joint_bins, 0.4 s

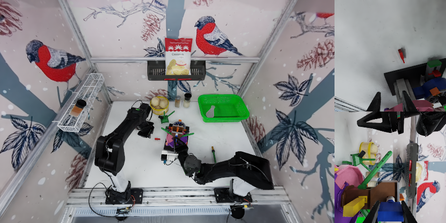R joints 71 93 32 62 52 -91, 250 15 197, 94 33 0, 0 0 100, 29. L joints -16 100 84 -67 12 -83, 324 174 130, 5 -23 -97, 91 -39 14, 28. Camera -127 74 901, 65 -1 -76, -1 -100 1

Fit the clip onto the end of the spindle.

128 128 128 128 128 128 0 138 150 128 145 142 106 77
